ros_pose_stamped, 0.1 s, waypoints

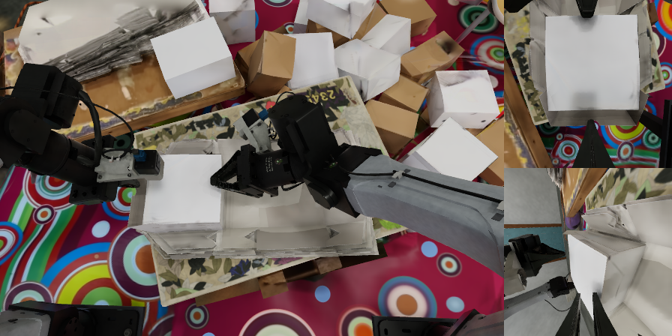R 254 72 100, -7 88 -47, 5 -47 -88, 17. L 243 224 103, 1 -37 -93, -100 -4 1, 0. Camera 93 2 615, 34 3 -94, 3 -100 -2
right_pose: {position: {x: 0.2536, y: 0.0724, z: 0.1001}, orientation: {x: -0.857, y: -0.040, z: 0.015, w: 0.513}}
right_gripper: {position: 0.0175}
left_pose: {position: {x: 0.2427, y: 0.2241, z: 0.1035}, orientation: {x: 0.710, y: -0.678, z: 0.135, w: 0.136}}
left_gripper: {position: 0.0000}

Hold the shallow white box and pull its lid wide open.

right_pose: {position: {x: 0.2514, y: 0.0684, z: 0.0877}, orientation: {x: -0.867, y: -0.031, z: 0.021, w: 0.497}}
left_pose: {position: {x: 0.2434, y: 0.2243, z: 0.1036}, orientation: {x: 0.713, y: -0.677, z: 0.128, w: 0.132}}
